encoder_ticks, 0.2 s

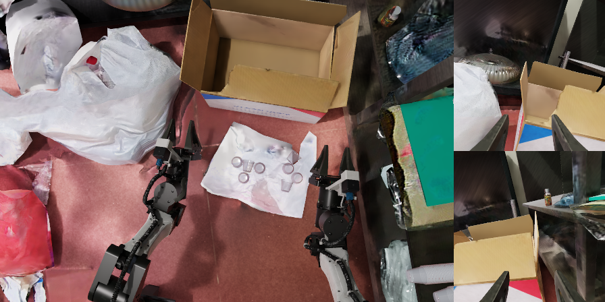R joints 14 118 56 68 11 11, 540 -177 347, 99 5 10, 7 -97 -21, 49. L joints -11 120 55 72 -16 -12, 542 216 336, 99 7 11, 4 -97 23, 50. Camera 444 4 1302, 5 9 -99, 18 -98 -8
2210,3394,2683,2822,2174,2173,49,1917,3418,2672,2872,1871,1917,50

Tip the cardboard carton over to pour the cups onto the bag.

done
